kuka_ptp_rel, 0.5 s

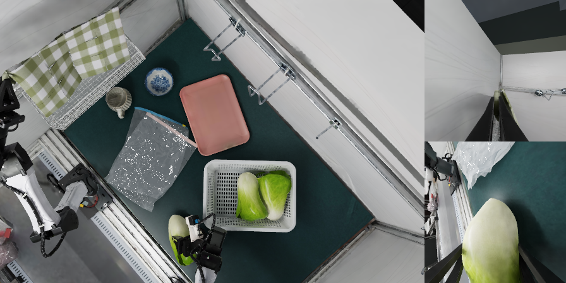R joints 29 89 46 -43 -44 -24, 165 -85 66, -29 63 -72, 71 -36 -60, 76. L joints 68 64 88 18 42 -32, 198 490 646, 83 24 50, 28 -96 1, 8. Camera 420 9 1398, 6 8 -100, 74 -67 -1

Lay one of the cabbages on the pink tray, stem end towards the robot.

R: PTP_REL {A1 -0.31, A2 2.30, A3 0.42, A4 -0.11, A5 -0.08, A6 -0.32}
R: GRIP(34.3)
L: PTP_REL {A1 2.80, A2 1.58, A3 -0.37, A4 3.70, A5 0.92, A6 -2.29}
L: GRIP(0.0)
